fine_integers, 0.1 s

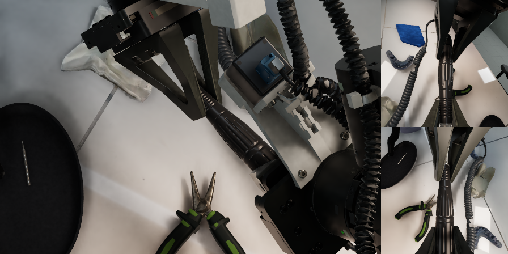R 210 -29 109, 21 57 -79, 94 -34 0, 22. L 237 47 102, -45 -78 -44, -88 31 35, 15. Camera -24 -77 753, 34 17 -93, 47 -88 1
20995,-2927,10932,-21856,-15345,-7461,2235,23746,4742,10211,13586,-15335,4034,1487

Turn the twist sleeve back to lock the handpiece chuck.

21005,-2843,11020,-21810,-15283,-7499,0,23768,4912,10206,13552,-15359,4065,2968
